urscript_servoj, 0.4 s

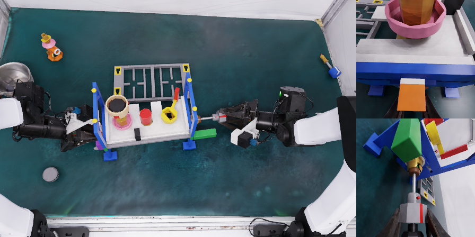R joints 1 110 34 30 -67 -105, 328 -150 48, 28 92 -28, 55 9 83, 35. L joints 8 102 45 -32 54 89, 278 209 37, 13 -80 -59, -99 -16 0, 21. Camera -14 21 724, 44 -5 -90, -2 -100 5
servoj([0.0090, 1.9148, 0.5972, 0.5248, -1.1617, -1.8361]) # right
rq_move(160) # right
servoj([0.1418, 1.7750, 0.7855, -0.5661, 0.9342, 1.5489]) # left
rq_move(198) # left

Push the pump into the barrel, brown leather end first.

servoj([0.0270, 1.9104, 0.5893, 0.5623, -1.1422, -1.8158]) # right
rq_move(255) # right
rq_move(255) # left
